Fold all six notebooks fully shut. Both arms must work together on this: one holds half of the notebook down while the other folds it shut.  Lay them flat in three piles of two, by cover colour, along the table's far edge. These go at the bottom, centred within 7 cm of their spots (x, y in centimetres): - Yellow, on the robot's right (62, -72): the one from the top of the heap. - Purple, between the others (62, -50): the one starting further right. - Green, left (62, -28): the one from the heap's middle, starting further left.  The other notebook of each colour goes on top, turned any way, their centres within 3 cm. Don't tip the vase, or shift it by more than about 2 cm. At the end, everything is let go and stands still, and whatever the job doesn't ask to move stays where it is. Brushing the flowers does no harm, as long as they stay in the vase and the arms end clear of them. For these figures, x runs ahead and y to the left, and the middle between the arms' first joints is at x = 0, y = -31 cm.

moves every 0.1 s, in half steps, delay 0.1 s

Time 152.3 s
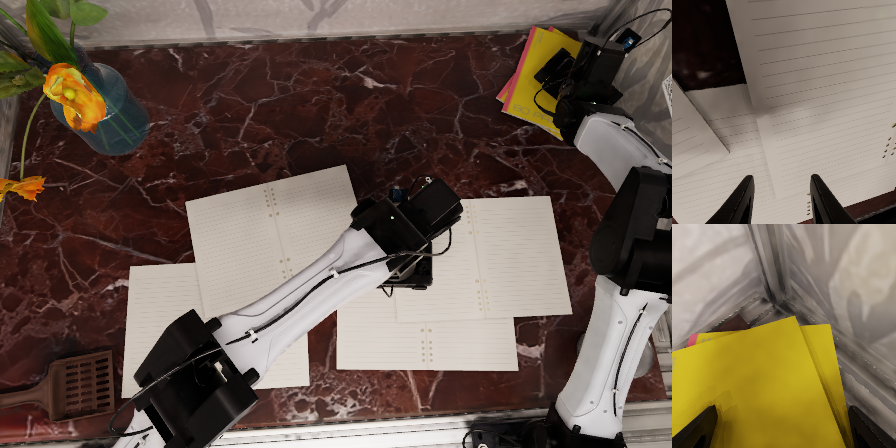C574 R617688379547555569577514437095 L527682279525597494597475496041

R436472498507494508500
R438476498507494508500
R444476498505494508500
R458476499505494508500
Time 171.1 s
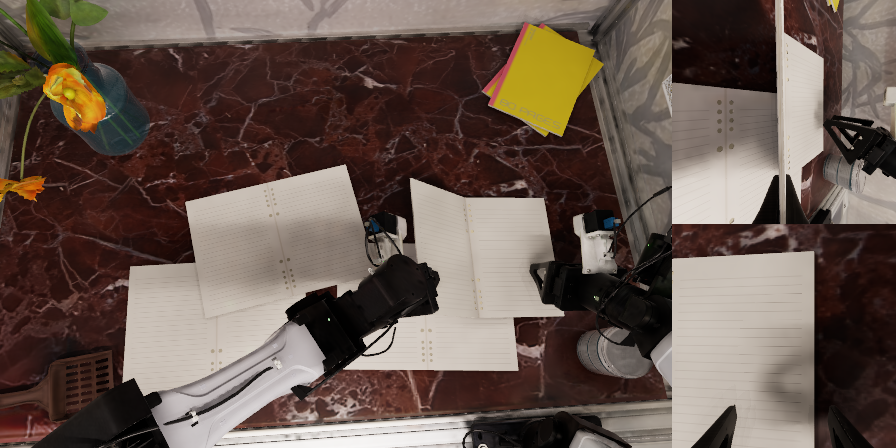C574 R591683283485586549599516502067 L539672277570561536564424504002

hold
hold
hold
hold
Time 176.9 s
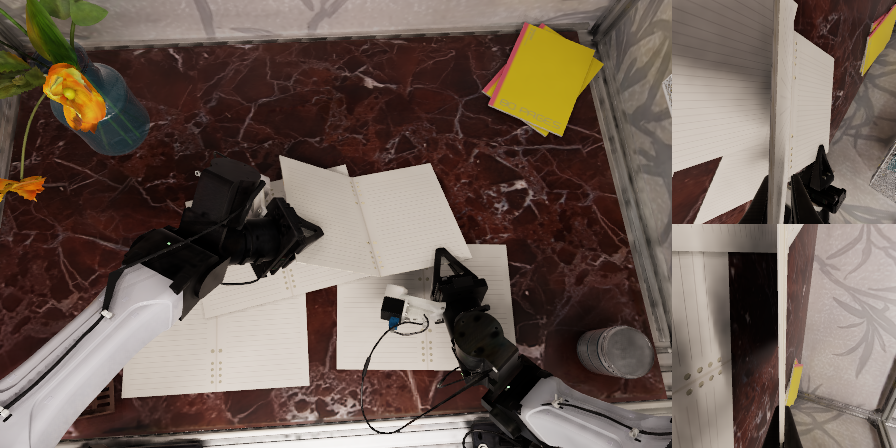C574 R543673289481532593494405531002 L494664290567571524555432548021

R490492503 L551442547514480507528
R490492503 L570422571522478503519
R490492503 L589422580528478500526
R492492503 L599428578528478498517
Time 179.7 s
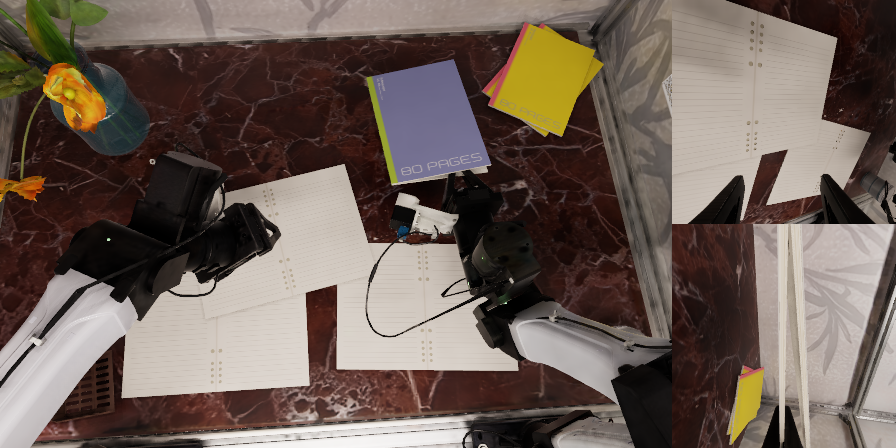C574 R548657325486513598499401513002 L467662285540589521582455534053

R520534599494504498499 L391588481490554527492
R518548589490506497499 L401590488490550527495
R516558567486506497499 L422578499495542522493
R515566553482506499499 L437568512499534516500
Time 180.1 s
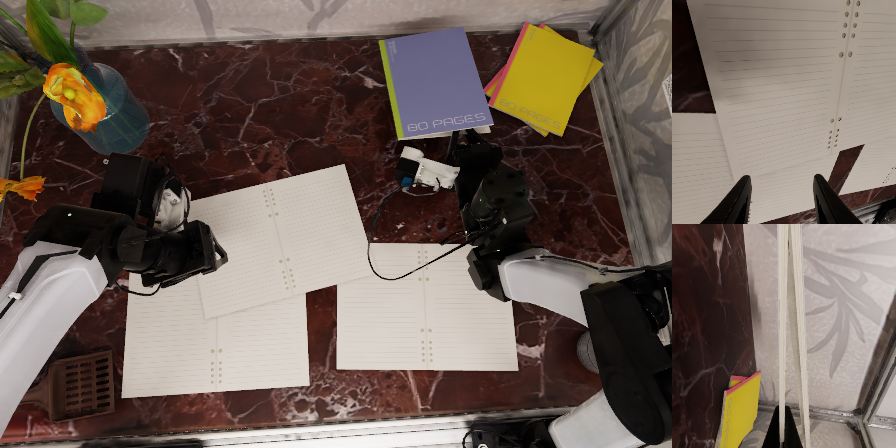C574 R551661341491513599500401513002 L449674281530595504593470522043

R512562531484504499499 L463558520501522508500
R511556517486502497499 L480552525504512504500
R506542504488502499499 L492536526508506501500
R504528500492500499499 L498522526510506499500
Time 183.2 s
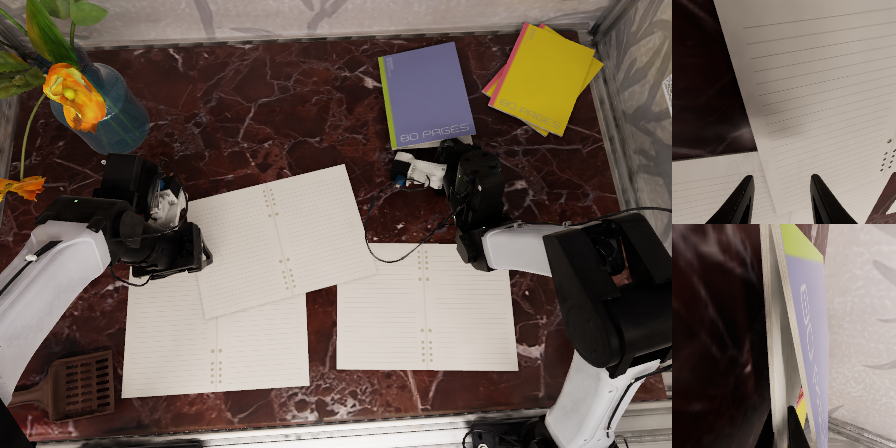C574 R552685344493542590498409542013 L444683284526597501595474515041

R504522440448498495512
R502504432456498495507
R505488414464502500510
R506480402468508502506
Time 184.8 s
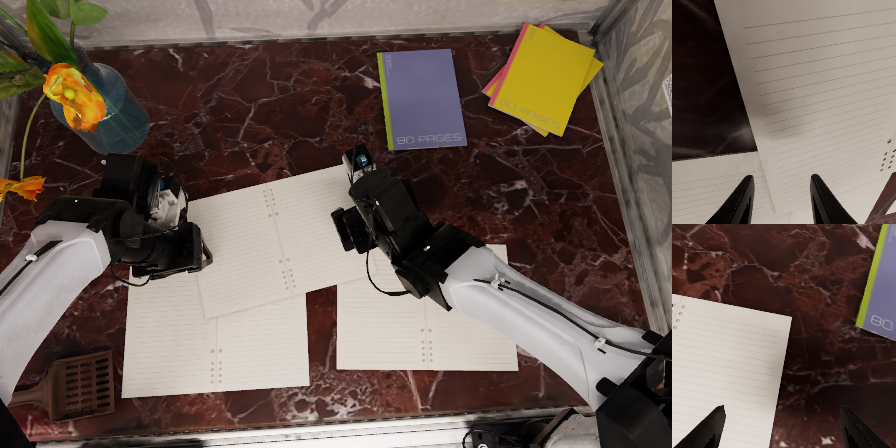C574 R508675305475577559594504535086 L444684283526597501595474516041

R464560460475528522506 L497522480
R482562471488512507500 L499516490
R497556478492502498500 L500510500508500499500
R507556478495498492500 L500510500506500500500
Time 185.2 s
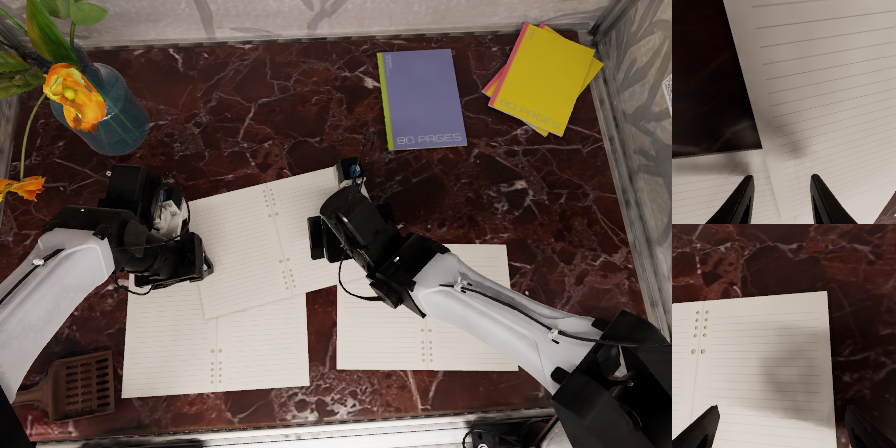C574 R502681302473579555596517523092 L443687281526597500595474516041

R515554477495496490500 L500510498
R518552475495496490500 L500510498
R521544483495498488500 L498510496
R524536494495500488500 L498512494
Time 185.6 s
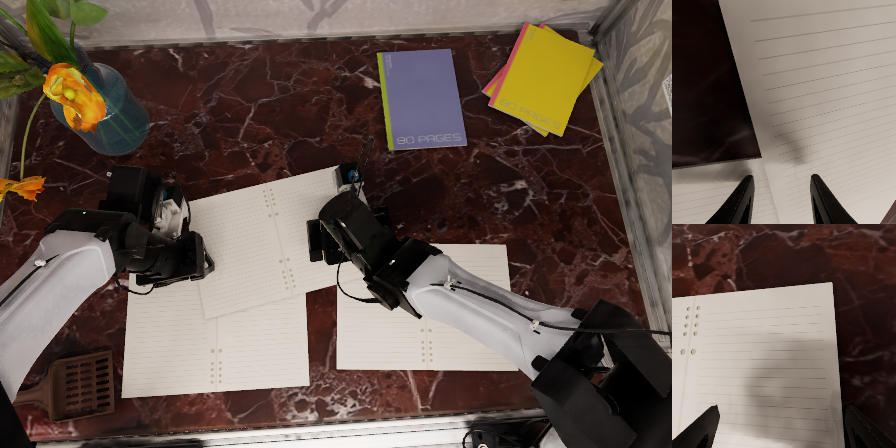C574 R502685302473579555596517523092 L443688282526597501595474516041

R524530494497498488500 L499512492
R521524489497498490500 L499512492
R519520489497498490500 L499512490
R519522487497498490500 L499510490
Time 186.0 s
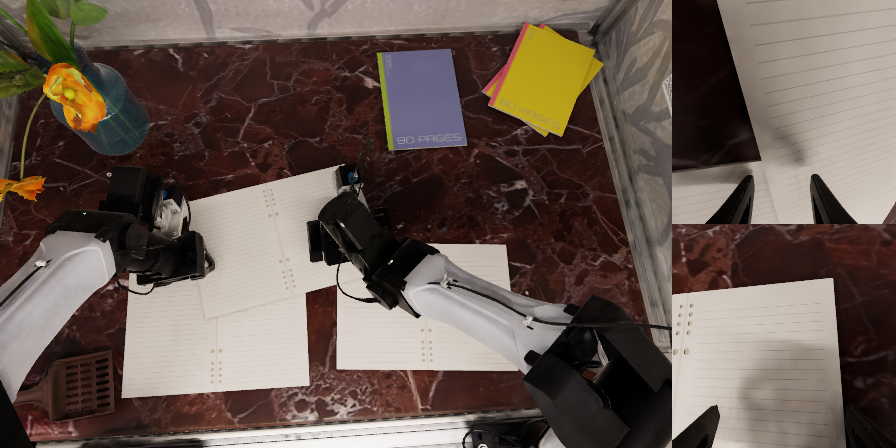C574 R502686302473579555596517523092 L444688282526596502595474516041

R521522485495498488500 L497510488
R521522485495498488500 L497510490
R519522485495498488500 L499508492
R519522487497498490500 L500502498
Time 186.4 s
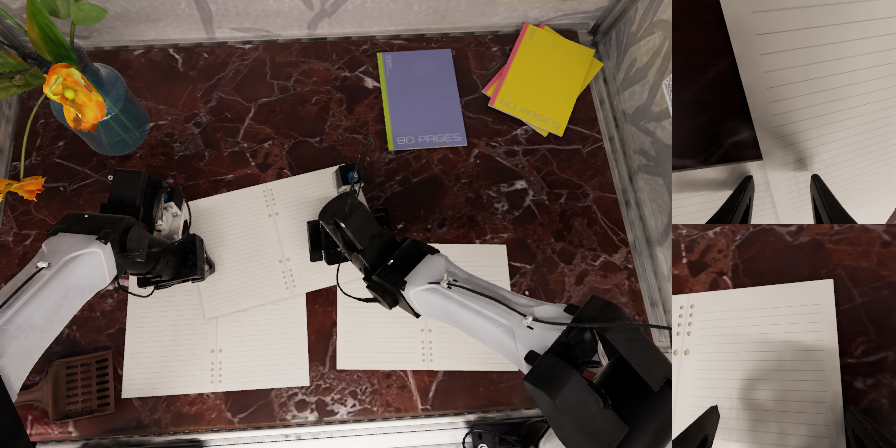C574 R502686302473580554596516523092 L443689281526597501595474516041

R517520489497498490500 L498502498
R512514493498500494500 L498502496
R510510493 L498502496
R508510495 L498502496
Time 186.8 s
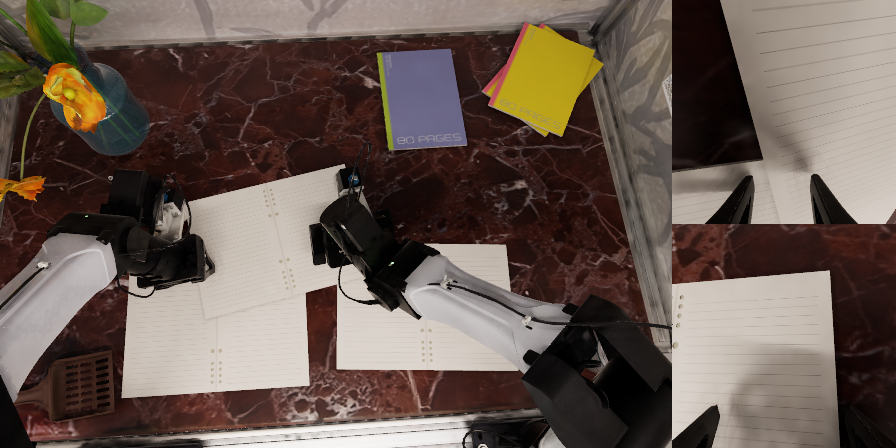C574 R503688302475580554596514524092 L443689281526597501595474516041

R506508492 L498502496
R504510492
R504508492
R504508492
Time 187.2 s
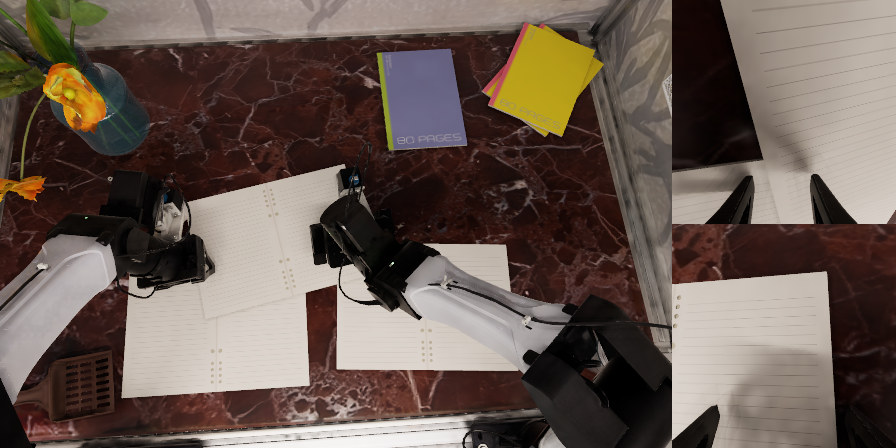C574 R504688302476580555596513524092 L443689281526597502595474516041

R504508492
R504508492
R504508492
R504508492
R504508492
R504508492
R502506496494500500477
R502504500494500504477
R498504500494498508465
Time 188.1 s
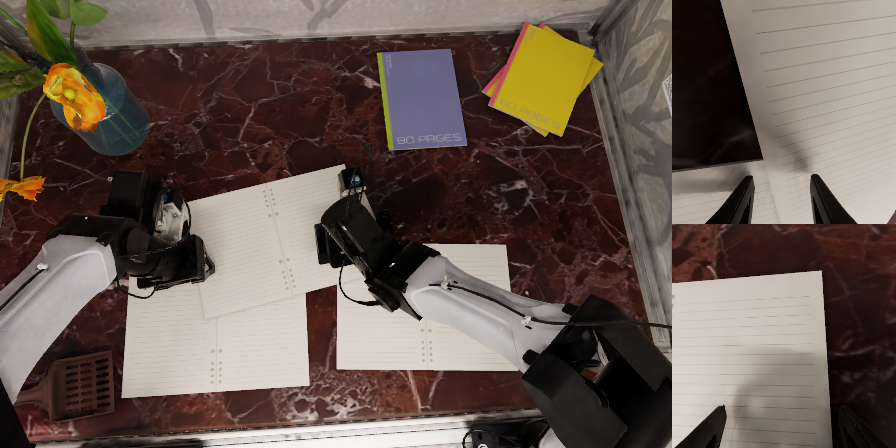C574 R505688302478580555597511522070 L443689281526597502595474516041

R490502499493496514476
R486504497493496516464
R478504493493494518476
R473502490493492518487
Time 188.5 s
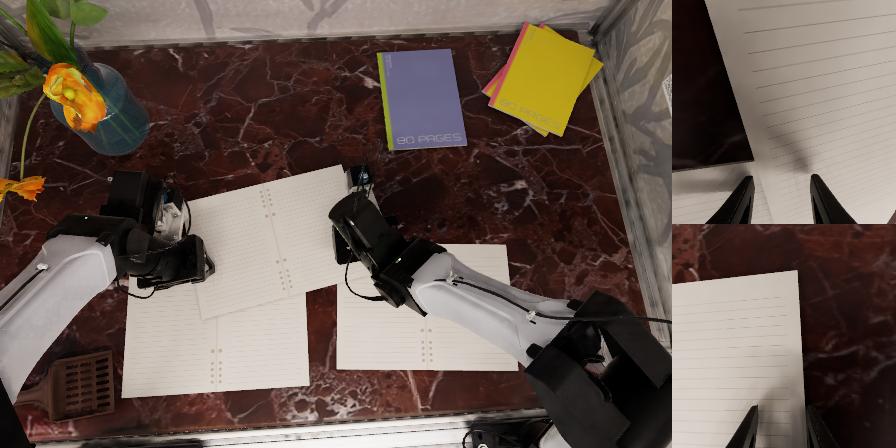C574 R508689304478580555597513520024 L443689281526597502595474516041

R469502488493492514500
R469502486493492512500 L514498505
R469502488493492512500 L529494510
R471502488493492512500 L532490506
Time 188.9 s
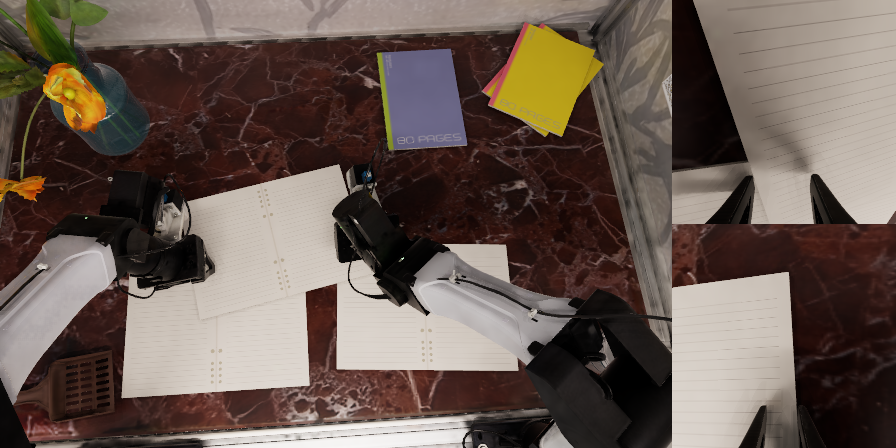C574 R508689304477580555597514520023 L443689281525597502596475517041

R473504488493492512500 L536484500496502498500
R475504488493492512500 L538470500499502492500
R475506488493492512500 L540458501501504488500
R475506488493492512500 L537450516507504486500
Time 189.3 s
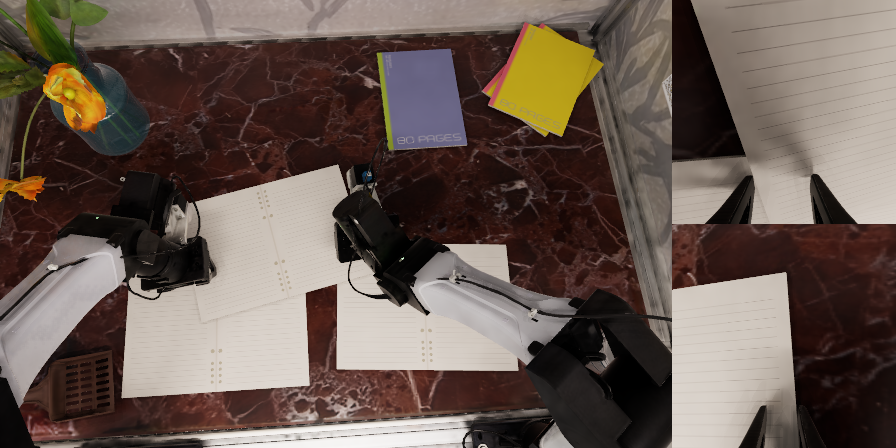C574 R508689304477580555597515519023 L444689279520598498596481518041

R475506488493492512500 L532440534515504487500
R475506486493492512500 L533436548527506488500
R475506486493492512500 L535436556539506488500
R475506486493492510500 L535440556543506489500
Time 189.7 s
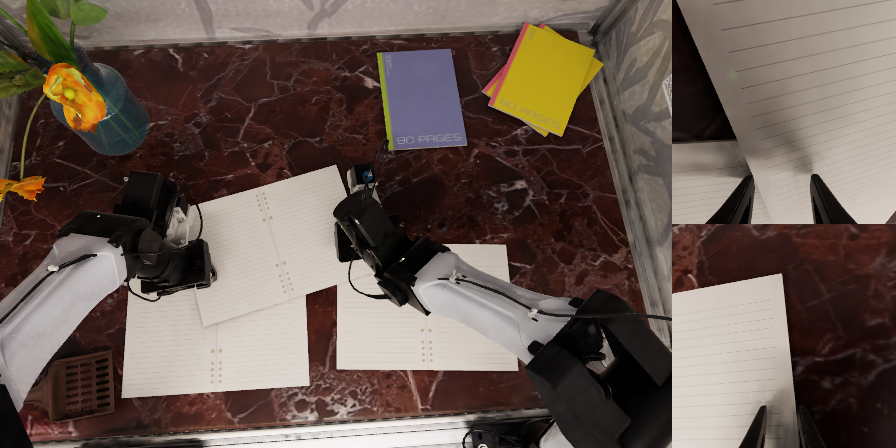C574 R508689304477580556597515519023 L445686278519598499597481517041

R475506486493492510500 L537448552541508487500
R475506486491492509500 L537452552543508487500
R475506486491492509500 L537452554547510487500
R475506486493492510500 L539448553551512487500
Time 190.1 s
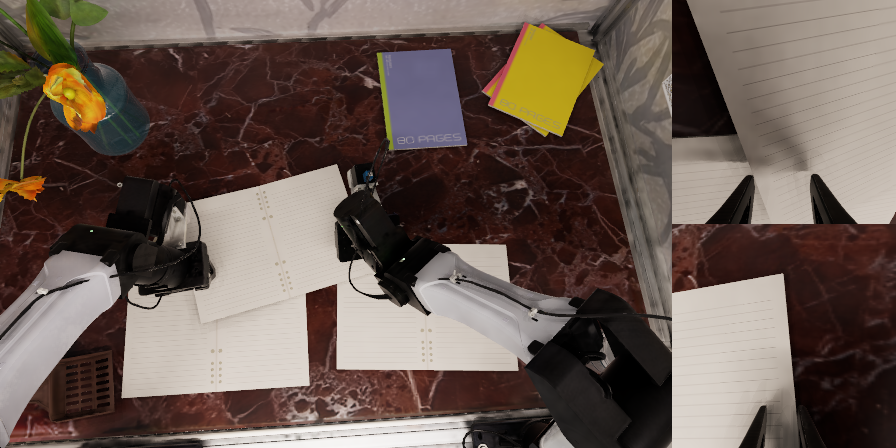C574 R508689304477579556597515519023 L445685279518598509597481514041

R475506486493490510500 L541442553553514487500
R475506486493492510500 L541442551553516487500
R475506486493492510500 L541442551553516487500
R475506486491492509500 L543442549553518485500
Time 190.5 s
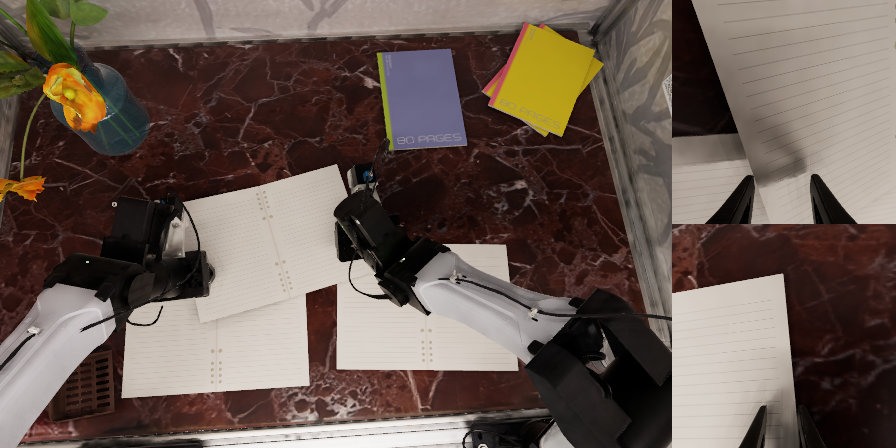C574 R508689304476579556597515519023 L445683279517596522598481509041

R475506486491490509500 L543442547551520485500
R475506486493490510500 L545440545551520485500
R475506486493490510500 L545438545553522485500
R475506484493490510500 L543438543551518485500
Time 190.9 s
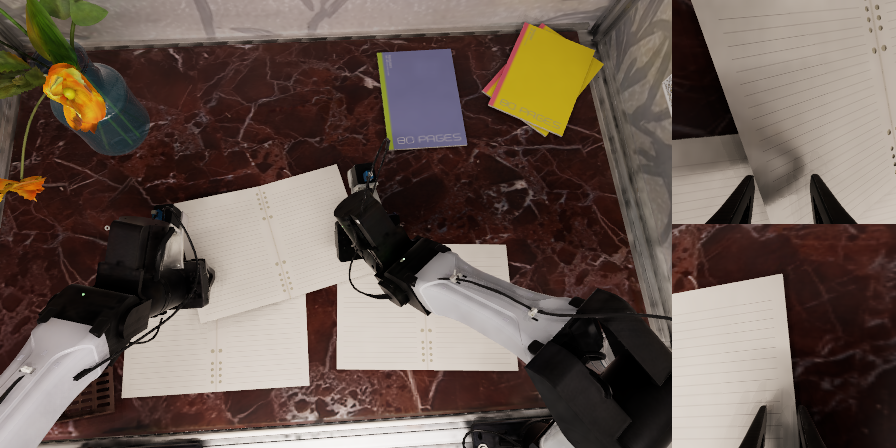C574 R508689304476579556597515519023 L445682278518592534598480503041

R475506484493490510500 L541436543551514483500
R475506484492490507500 L537436544547500483500
R475506484492490507500 L535436546545488481500
R475506484492490507500 L533436546543482481500
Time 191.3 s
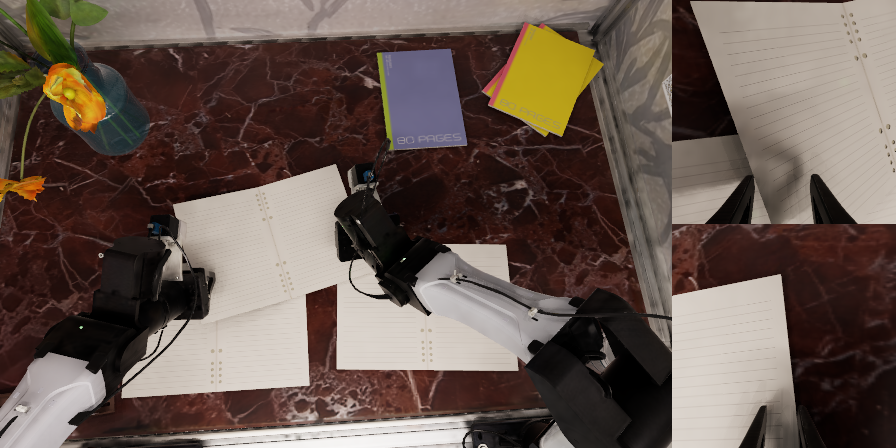C574 R508689304476579556597516519023 L446681278518587546598479502041

R475506484492490507500 L533436546543480481500
R477506485492492507500 L534440540539480480500
R477506485492492507500 L536442536537482480500
R477506485492490507500 L536442534532480476500
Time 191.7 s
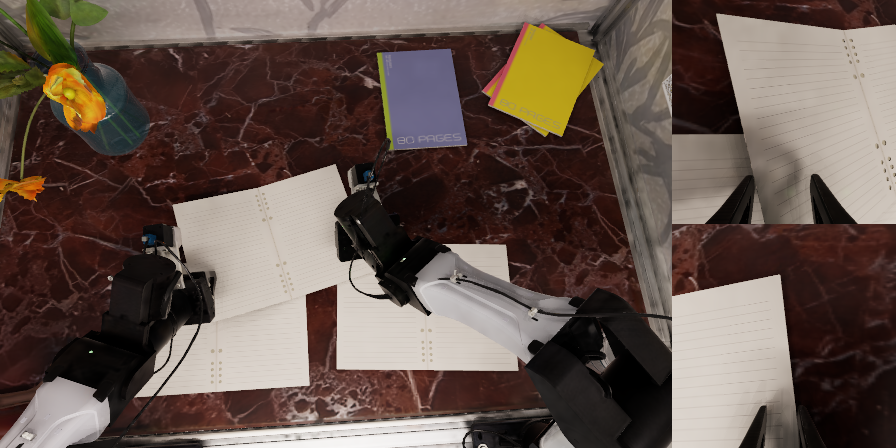C574 R508689304476579556597516519023 L446681278512582556597478511041

R479506485492492507500 L534442534526480470500
R477504485492492507504 L534438536524480467500
R479504485492492505500 L534438538524482469500
R479504485494492506509 L530450536520488475500
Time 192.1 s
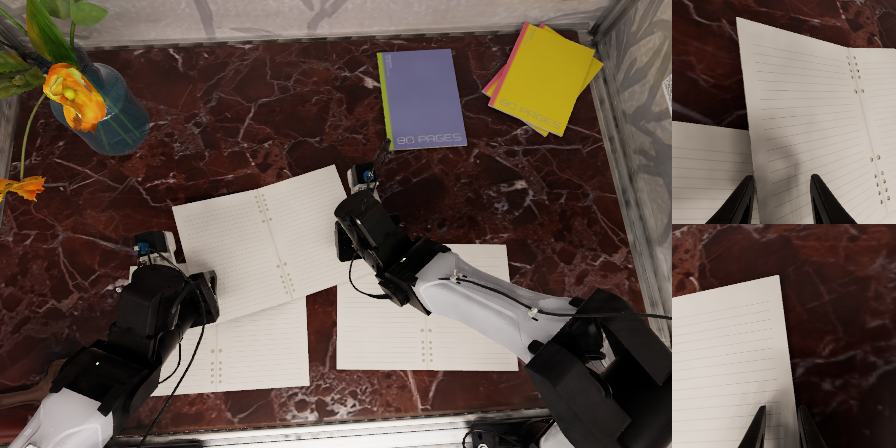C574 R507689304475579556597516520026 L447680277509580560593472523041

R481504485494492504507 L524464534515492481500
R483504487494492504500 L524464534515498483500
R487504487494494502500 L526464534515500487500
R487504487494494502500 L526462534517502487500
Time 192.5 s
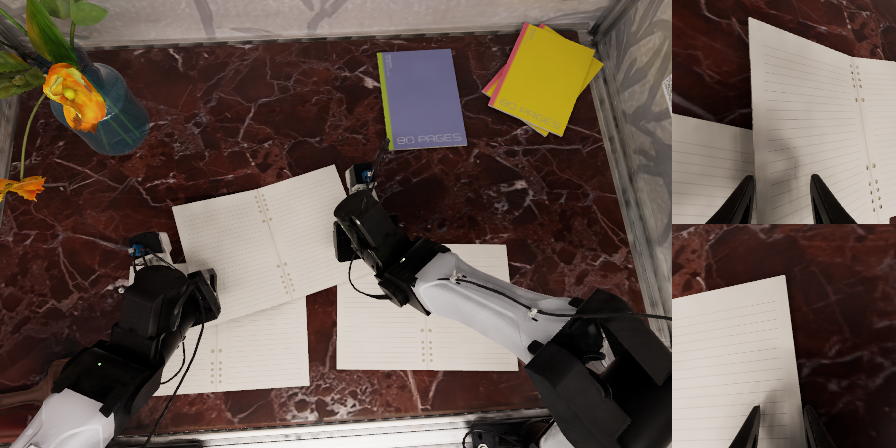C574 R506689304474579556596517520032 L446680277508580560591470528041

R487504487494494502500 L526460534517504487500
R487504487494494502500 L526458534517504487500
R487504487494494502500 L526458534517504487500
R487504487494494502500 L526460532517506489500
R487504487494494502500 L526460532517506489500
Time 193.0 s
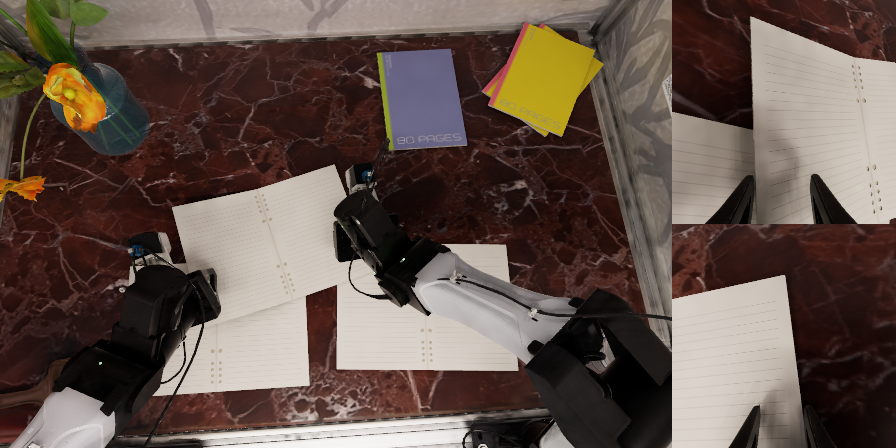C574 R506689304474579556596517520033 L446680278508580560591469528041

R487504487494494502500 L526460532517506489500
R487504487494494502500 L524464528515506489500
R485504487494492502500 L521476517509506491500
R485504487494492502500
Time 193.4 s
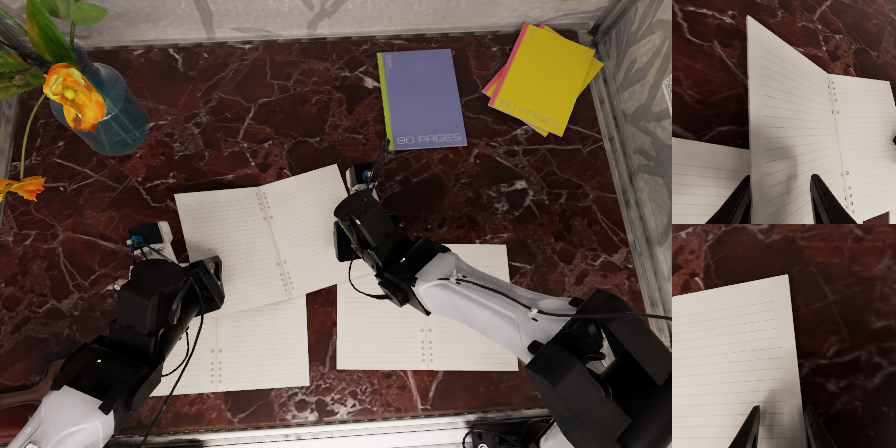C574 R507689304474579556596517520033 L451673284516572567589460522041

R485504487494494502500 L487516487494498506500
R489504489494494502500 L483520485491496509500
R493504492 L483520485491496509500
R494504494 L483518485492496507500
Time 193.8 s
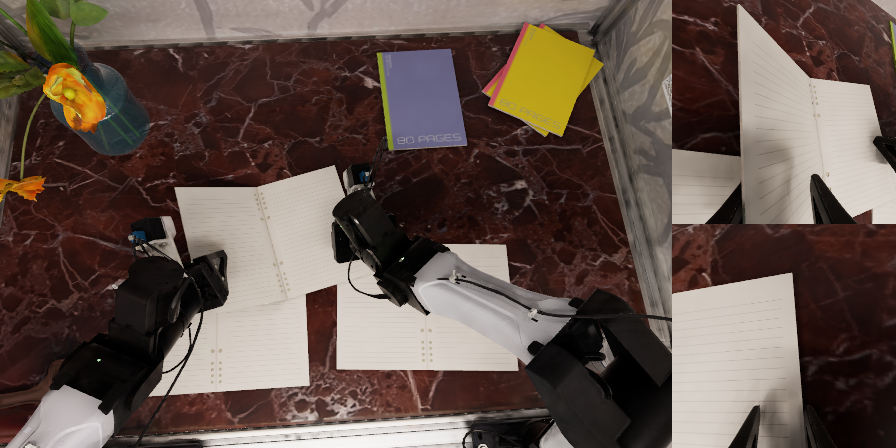C574 R505688303472580554596519522033 L452673283518572567589459521041

R496506496 L485516487494496508500
R498506496 L489512491496496506500
R500506498 L490508493
R502506498 L494506496
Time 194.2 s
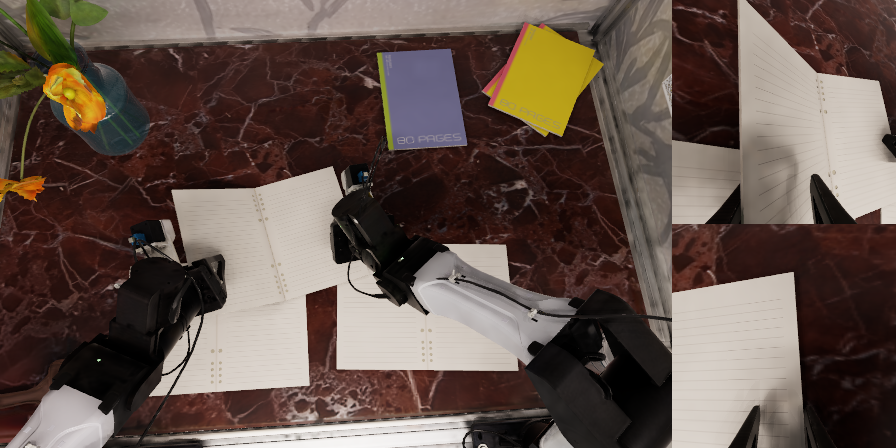C574 R505688303471580553595520522033 L451675282515575565589462523041

R502506498 L496504496
R502506498
R502506498
R502506498
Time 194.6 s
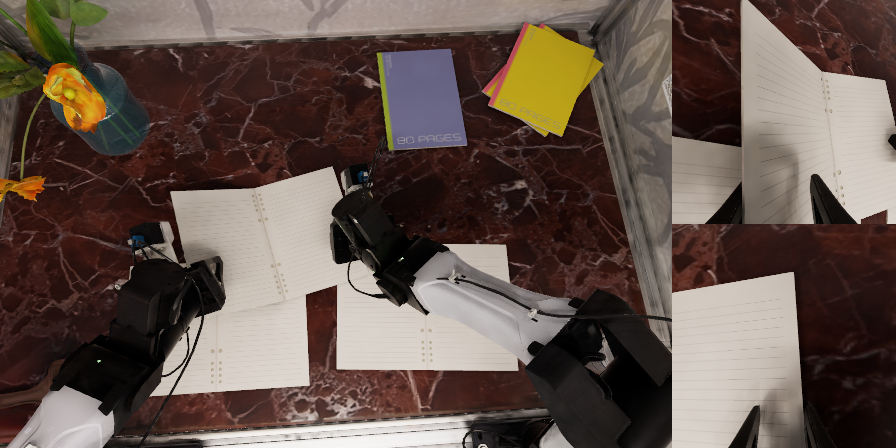C574 R505688303471580553595520522033 L450675282514575565590463524041

R502506498
R502506498
R502504498 L502474502508490470500
R502504498 L504448504514478441500
R502504498 L518440507514482431500
R504504500 L535442512512492433500
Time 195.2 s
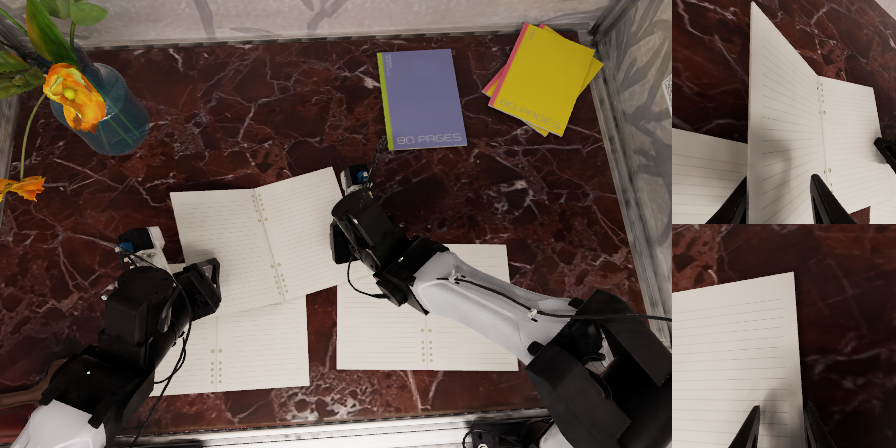C574 R504688303471580552595520523033 L449671281520569570580447529041

R504504500 L554462507504518438500
R504504500 L558474500498538438500
R504504500500502494514 L542488497497550446483
R504502500500502494514 L532498494499562454483
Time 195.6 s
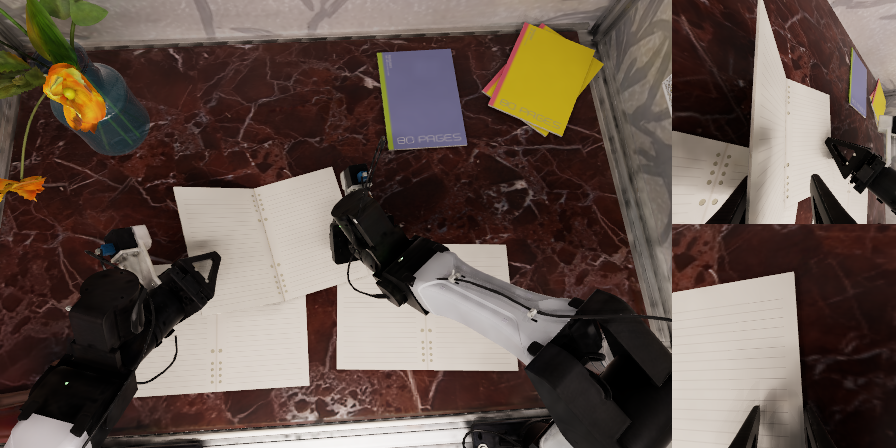C574 R504688302470580552595521523039 L454668282543561567564427525033

R510502501503502490518 L517510489496554472477
R516502503503504490511 L507512488493544488485
R520480505503506488520 L502500498494530496482
R523456509505506486515 L493496512494518500489
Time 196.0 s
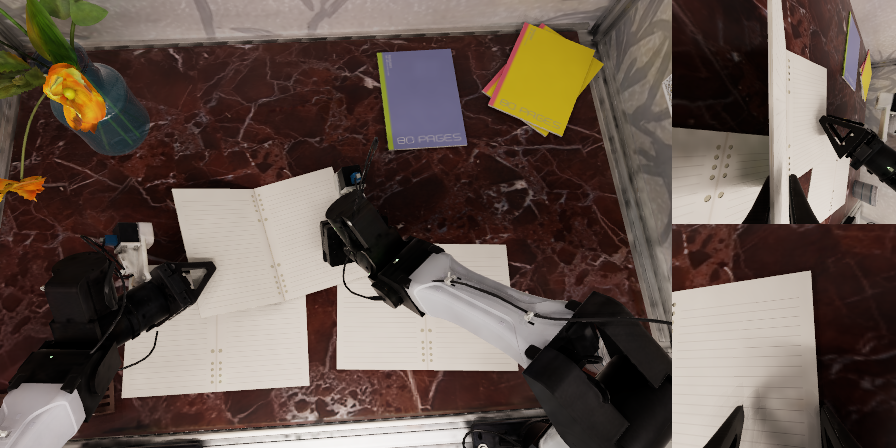C574 R501687301468580551594521526063 L453673280558561554561423521002

R525458510505508486508 L495494512498510500500
R527462514507508490500 L498498506498506498500
R521460521512510495500
R516460527514510497500
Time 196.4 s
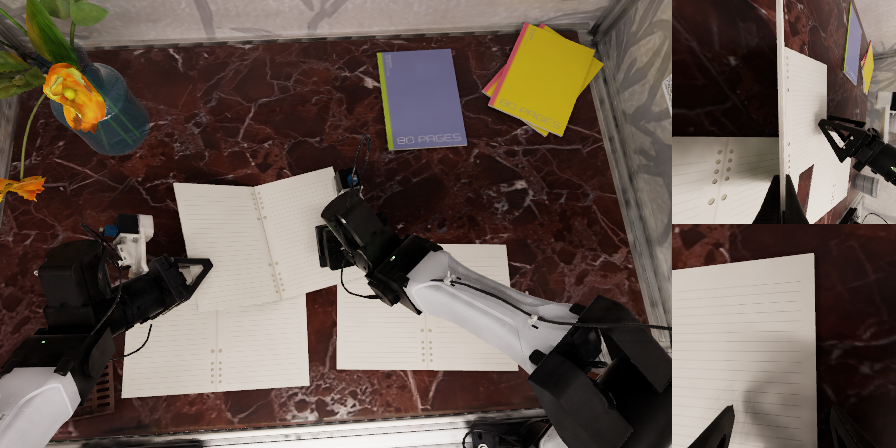C574 R503688299472584546595517526070 L452673281559562552562424520002

R514458527514510499500
R514458529516508499500
R510458529516508501500
R502458530518506505500
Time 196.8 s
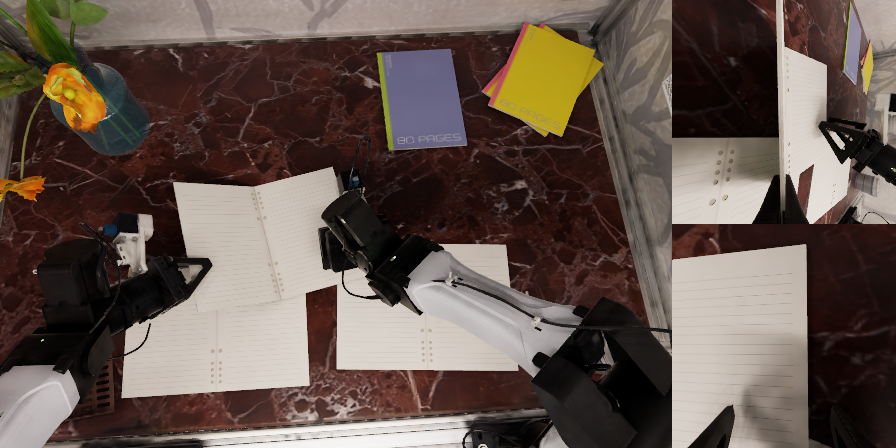C574 R505688298476586546596514524070 L452673282560561551562424519002

R492460530516504507500
R490468525513504509500
R489478521510502507500
R489484517508500506500
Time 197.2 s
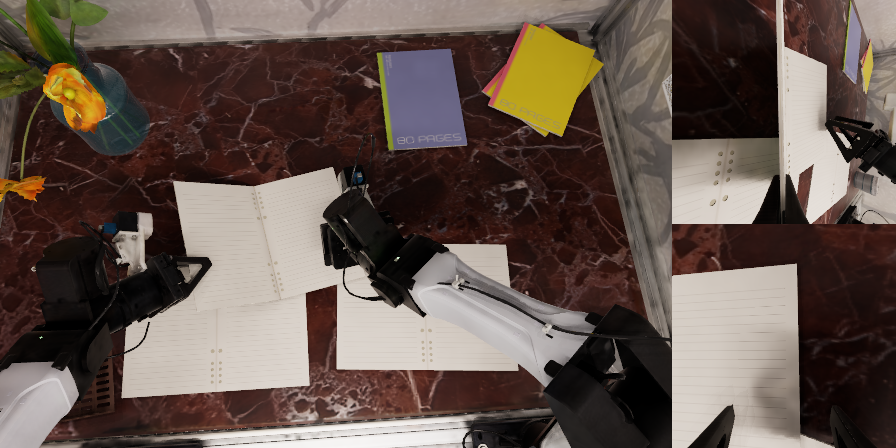C574 R505684300476583550596513523070 L452673282560561551562424519002

R491488513506500506500
R493490510
R494494506
R496496500
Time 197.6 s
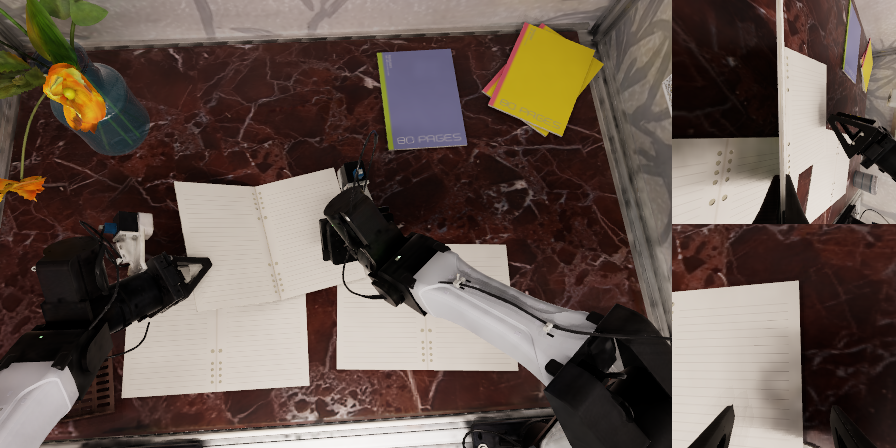C574 R504683302475581553596515523070 L452673282561561551561423519002

hold
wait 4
R520480499513482483500 L508498495490500497498
R542460503530464466500 L517496487480498495498
R555434487549448451500 L525488492470498494498
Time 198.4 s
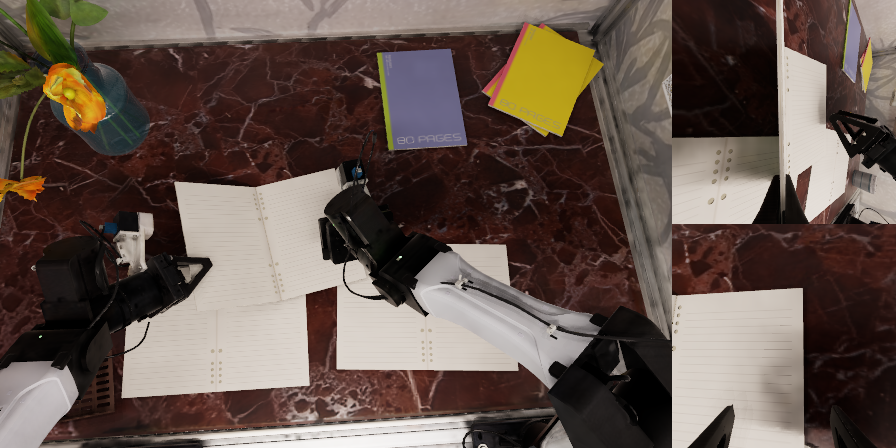C574 R505679302474579555595510531070 L452672282561562549560423521002

R562426472564442440500 L530484496466496494498
R564430446573438426493 L534480506462496494498
R563434428578438415493 L535476512460496493498
R558446411580440405492 L537474520462496492498
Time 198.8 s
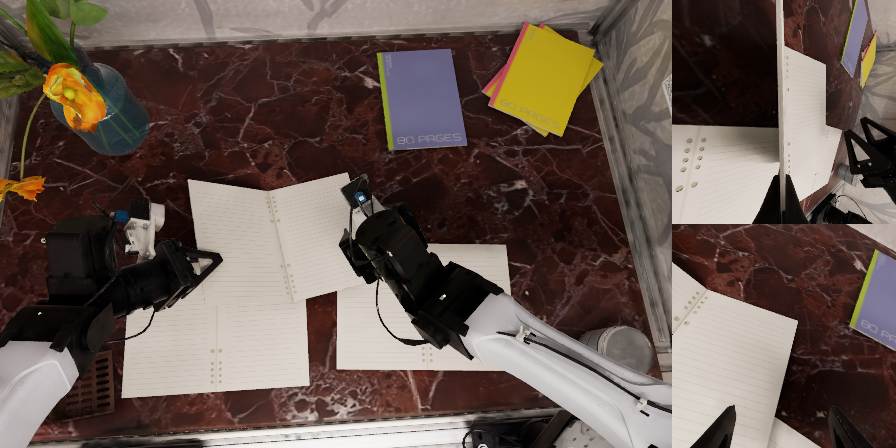C574 R515666294474564572578470555064 L458667283565566539557424532002

R556454411583446399500 L541474523466498492498
R543472423580454401494 L539478522473500490498
R530482432578460405500 L539480522479502491498
R513506459569468416495 L518490525488500497498
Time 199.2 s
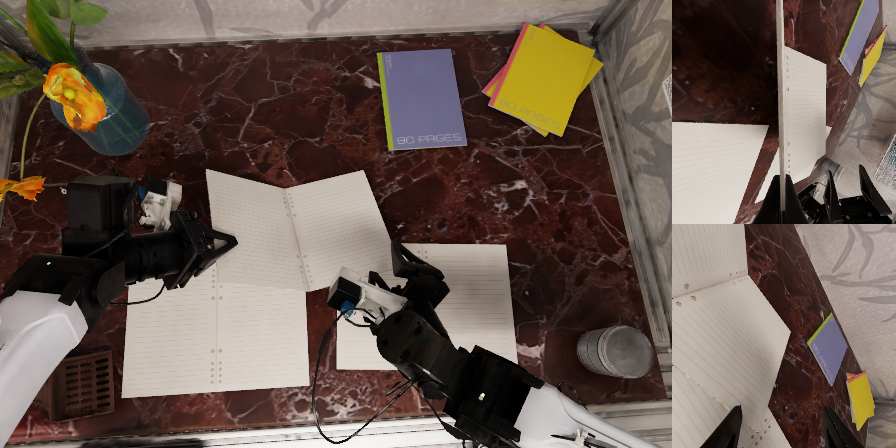C574 R519659278472544586535421551057 L464663289568568529554427542002

R501520480563472426500 L500498526496496504498
R503546508542482441500 L493502518
R509566521525490449500 L493502512502496504498
R509546519514496469500 L493502510502496504498
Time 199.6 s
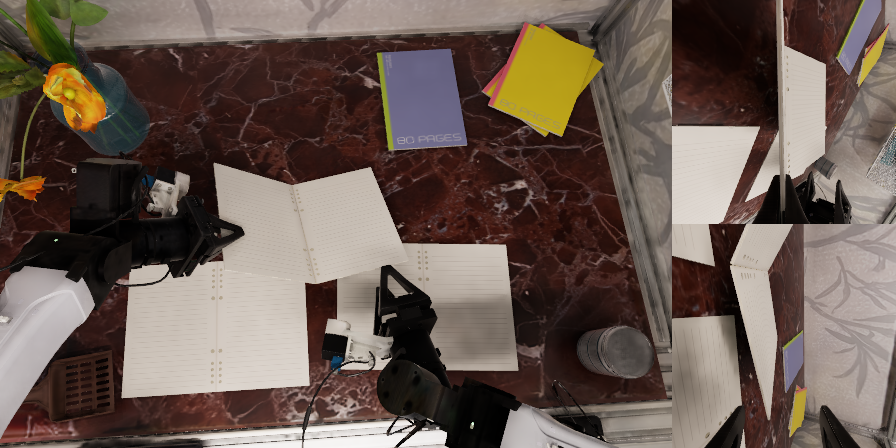C574 R519666276472534590497406534055 L466662291569568527554428544002

R507524512509500485500 L493502510502496504498
R506506504506500496500 L493502510
R508508502 L495502510
R512516501500504494500 L496502508
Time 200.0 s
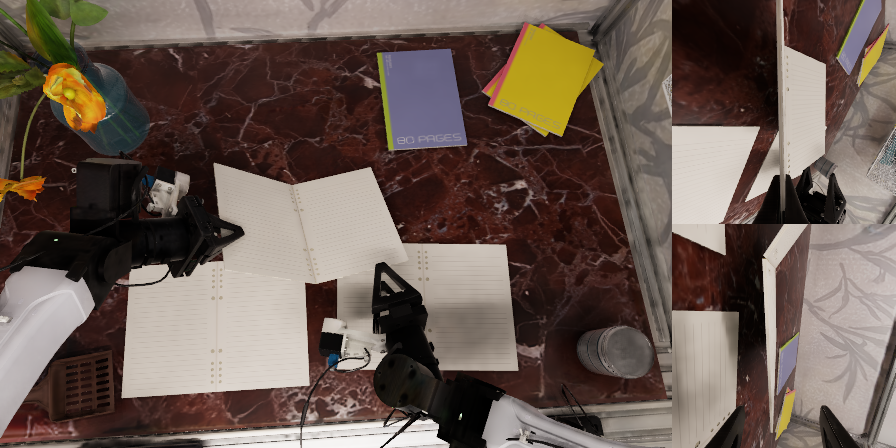C574 R518666278471531591493405530055 L466662291568568527554428544002

R514520501498504494500 L496502508
R514522499498504494500 L494502508
R512516499 L494502508
R506508500 L496504506
